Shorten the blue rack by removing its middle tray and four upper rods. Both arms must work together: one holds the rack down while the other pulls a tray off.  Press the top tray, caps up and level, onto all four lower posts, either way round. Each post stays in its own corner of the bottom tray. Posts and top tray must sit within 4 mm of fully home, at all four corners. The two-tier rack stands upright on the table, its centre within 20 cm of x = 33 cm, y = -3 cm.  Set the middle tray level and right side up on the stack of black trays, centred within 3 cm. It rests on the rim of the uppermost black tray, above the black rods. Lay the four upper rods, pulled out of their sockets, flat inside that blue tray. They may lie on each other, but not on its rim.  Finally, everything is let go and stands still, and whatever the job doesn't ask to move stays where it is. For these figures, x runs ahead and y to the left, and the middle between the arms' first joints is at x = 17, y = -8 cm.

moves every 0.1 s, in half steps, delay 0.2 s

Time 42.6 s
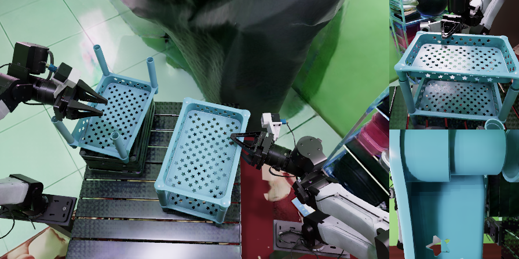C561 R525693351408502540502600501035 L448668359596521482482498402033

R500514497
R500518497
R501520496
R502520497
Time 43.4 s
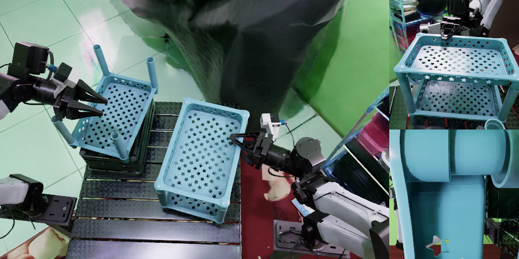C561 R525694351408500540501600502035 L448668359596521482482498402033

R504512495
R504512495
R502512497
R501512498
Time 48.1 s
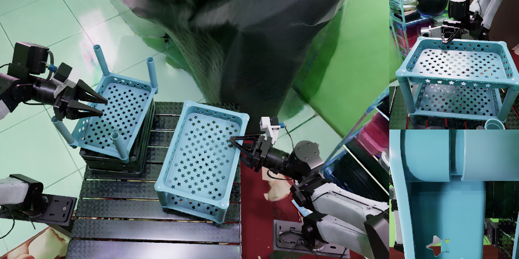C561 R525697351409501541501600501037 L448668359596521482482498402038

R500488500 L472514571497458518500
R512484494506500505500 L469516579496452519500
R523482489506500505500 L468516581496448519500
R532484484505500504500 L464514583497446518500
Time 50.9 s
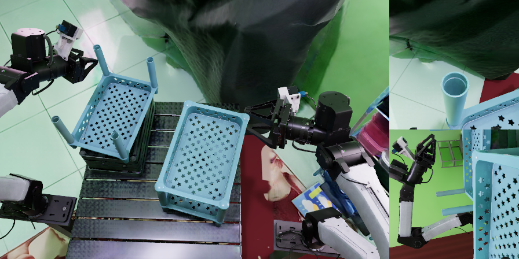C561 R531672354408523533520597489070 L426683411550551570581500442054

R438494524497502483500
R432494522497500483500
R428494524497500483500
R427494521499502484500
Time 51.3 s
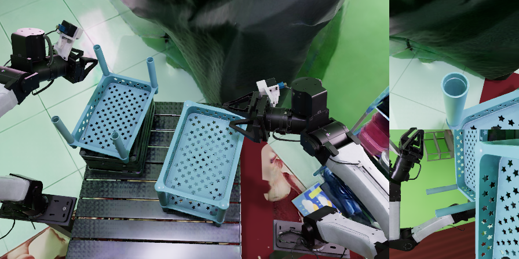C561 R519672356409532527530594486070 L426683411550551570581500442054

R421494519499502484500
R445494517500504490500
R445496517500506490500
R439498515497508490500
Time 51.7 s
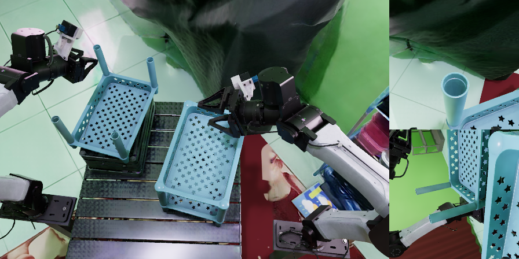C561 R505672357411541522539591486070 L426683411550551570581500442054

R419496512497504488500
R440496510496504492500
R443502513497508490500
R439506512497508490500
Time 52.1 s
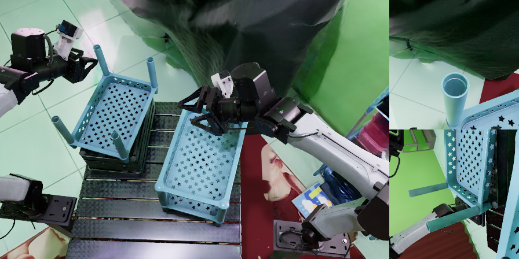C561 R494673358414546520544589486070 L426683411550551570581500442054

R420506511497506488500
R438506509497506490500
R444514511495508486500
R443520513495510484500
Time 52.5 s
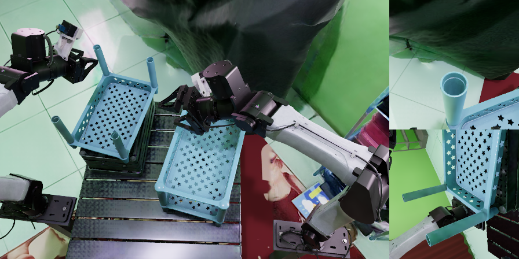C561 R483675358416552518550586486070 L427684410550551569581500441054

R429522512496508482500
R437542508494508478500
R457552508493510475500
R471550509492510477500
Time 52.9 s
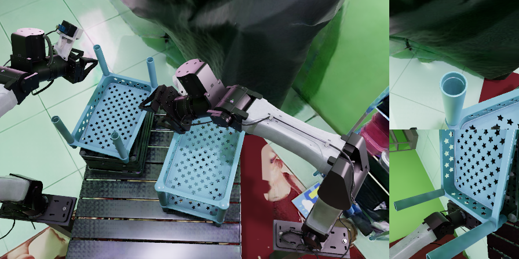C561 R471678359421558518556581485070 L427683410551551569581500441054

R481538509494510481500
R491532506495510484500
R497530500495508484500
R500526500495508486500
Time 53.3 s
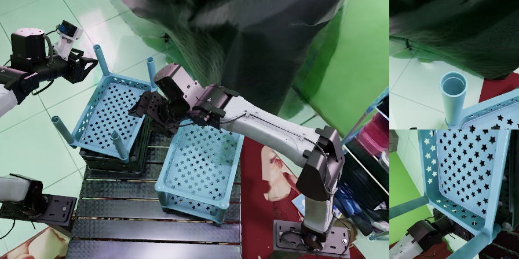C561 R466686360428567517564574482070 L427683410551551569581500441054

R499524502497506488500
R499524502496506489500
R499522502497506490500
R497522500497506490500
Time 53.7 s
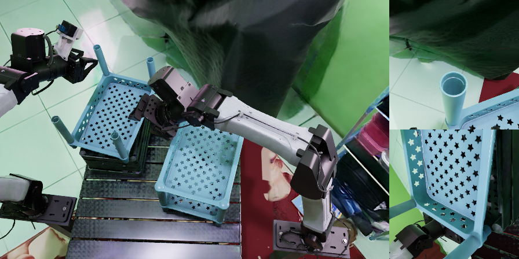C561 R466689359432572517569570480070 L427683410551551569581500441054

R497518500499506492500
R496512502498506493500
R498508503498506496500
R498504506
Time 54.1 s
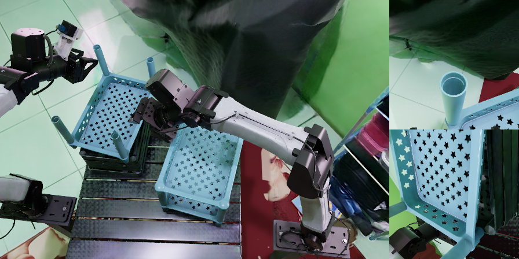C561 R466692359435574516572567479070 L427683410551551569581500441054

R498502506
R498504506
R498502506
R498502503
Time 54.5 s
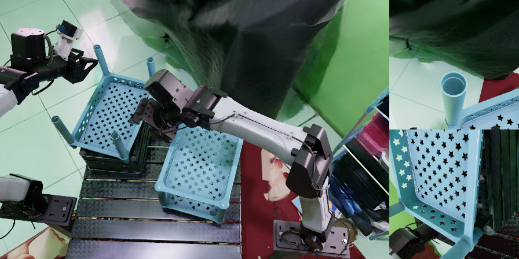C561 R466692359436575516572566479070 L427683410551551569581500441054

hold
hold
hold
hold
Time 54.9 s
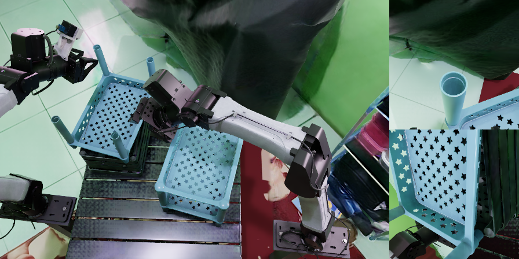C561 R466693359437575517572566477070 L427683410551551569581500441054

hold
R484518505499498494466 L510506513
R470536510500498490466 L520514527
R460552513499498484482 L525520536
